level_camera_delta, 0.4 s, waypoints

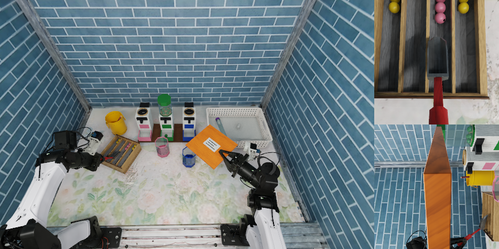R 138 623 371, -72 -1 70, 0 100 2, 6. L -377 712 392, 20 84 50, 93 -1 -37, 14. Camera 867, 0 77 64, 100 0 0

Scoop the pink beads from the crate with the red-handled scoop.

R500500500500500500494 L502495501505503498486
